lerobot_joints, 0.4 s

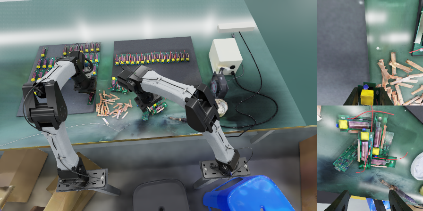R joints 51 127 115 -82 14 22, 294 -11 112, 15 -19 -97, 47 -85 24, 57. L joints 0 120 93 -56 3 1, 426 297 60, 11 -6 -99, -3 -100 6, 30. Camera -134 -18 870, 48 -3 -87, -8 -100 -1
{"right_j1.pos": 51.0, "right_j2.pos": 127.4, "right_j3.pos": 115.5, "right_j4.pos": -81.7, "right_j5.pos": 13.8, "right_j6.pos": 22.3, "right_grip.pos": 62, "left_j1.pos": -0.3, "left_j2.pos": 120.1, "left_j3.pos": 93.0, "left_j4.pos": -56.3, "left_j5.pos": 3.4, "left_j6.pos": 1.1, "left_grip.pos": 33}

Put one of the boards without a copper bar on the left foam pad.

{"right_j1.pos": 51.5, "right_j2.pos": 129.7, "right_j3.pos": 117.8, "right_j4.pos": -82.4, "right_j5.pos": 15.6, "right_j6.pos": 23.1, "right_grip.pos": 60, "left_j1.pos": 1.8, "left_j2.pos": 120.7, "left_j3.pos": 96.0, "left_j4.pos": -58.2, "left_j5.pos": 0.8, "left_j6.pos": 2.2, "left_grip.pos": 20}
